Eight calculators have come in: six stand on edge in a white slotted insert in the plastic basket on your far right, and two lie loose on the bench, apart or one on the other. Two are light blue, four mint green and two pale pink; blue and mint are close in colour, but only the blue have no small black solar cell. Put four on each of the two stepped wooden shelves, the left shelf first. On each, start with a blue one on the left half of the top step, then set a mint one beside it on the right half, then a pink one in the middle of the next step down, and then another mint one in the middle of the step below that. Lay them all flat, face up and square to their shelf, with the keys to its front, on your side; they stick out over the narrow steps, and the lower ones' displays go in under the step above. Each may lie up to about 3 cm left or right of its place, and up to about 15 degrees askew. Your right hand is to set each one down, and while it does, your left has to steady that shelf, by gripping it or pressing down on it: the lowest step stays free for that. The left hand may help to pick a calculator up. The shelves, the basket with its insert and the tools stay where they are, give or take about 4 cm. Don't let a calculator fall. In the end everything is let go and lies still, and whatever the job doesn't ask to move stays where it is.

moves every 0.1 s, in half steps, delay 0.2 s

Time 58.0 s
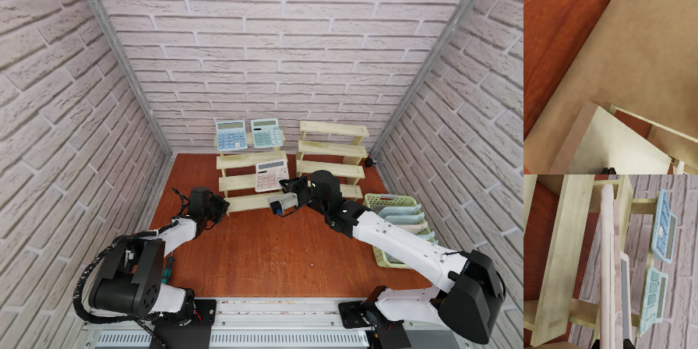C552 R522643352434540563479409535012 L473683350539561569530421553000

R443478512516484538490 L480590438460492511500
R456468506515486533490 L480590438459492510500
R464464506514488527490 L480590438459492510500
R470464503511490523490 L480590438459492510500
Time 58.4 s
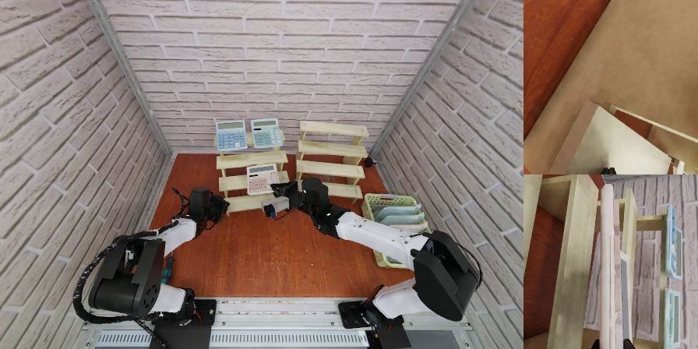C552 R517649354428533561486407534012 L473683350539561569530421553000

R471468501509490520490 L480590438460492511500
R472472499508492517490 L480590438459492510500
R474476500508492517490 L480590438459492510500
R476476501508492517490 L480590438460492511500
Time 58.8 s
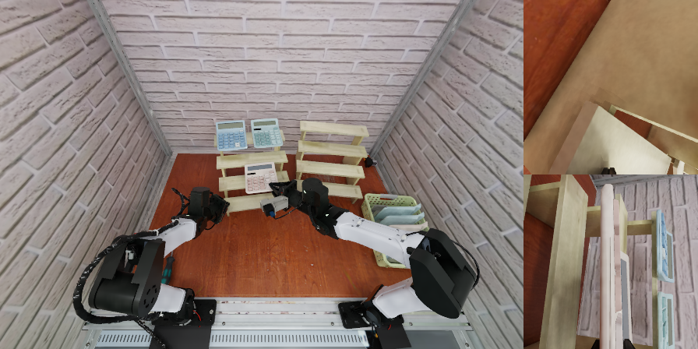C552 R516648354427530561488406532012 L473683350539561569530421553000

R476476501507492516490 L480590438459492510500
R478476501508492514490 L480590438459492510500
R484474499507494511490 L480590438459492510500
R488472500508496510490 L480590438460492511500
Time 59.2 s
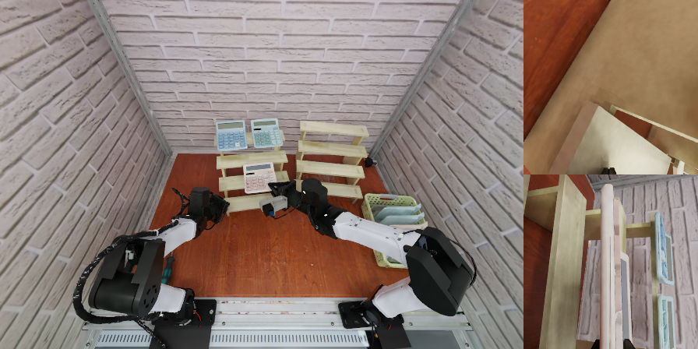C552 R515649354425528560490406532012 L473683350539561569530421553000

R492476502507498507490 L480590438459492510500
R494482501507500504490 L480590438459492510500
R497490501 L480590438460492511500
R497496501 L480590438460492511500
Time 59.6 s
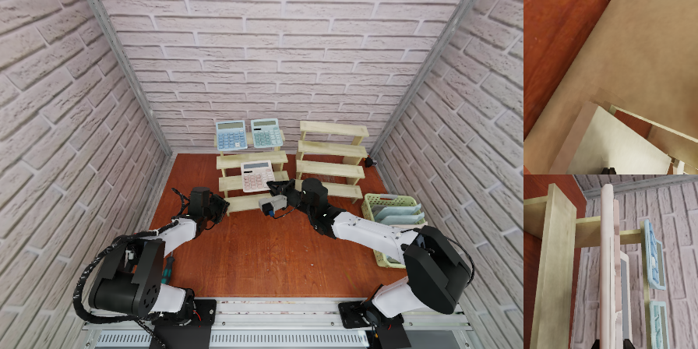C552 R513646355423523559494404529012 L473683350539561569530421553000

L480590438459492510500
L480590438459492510500
L480590438459492510500
L480590438459492510500
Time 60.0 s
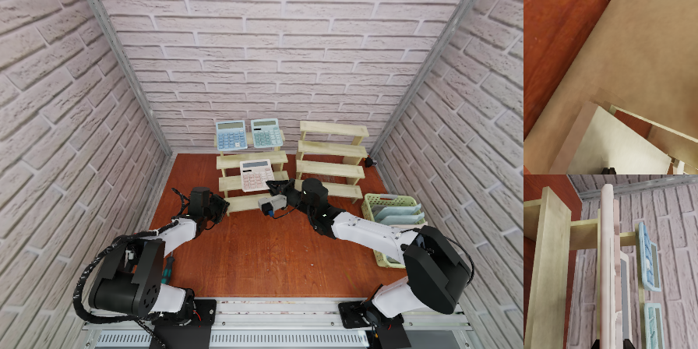C552 R513645354422522559495404528012 L473683350539561569530421553000

L480590438459492510500
R496502510 L480590438460492511500
R491504518503498499490 L480590438460492511500
R485508540507498500490 L478590437459492510500
R481506561511498502490 L480590438459492510500
R481502577514498504490 L480590438459492510500
R483496588517498506490 L480590438459492510500
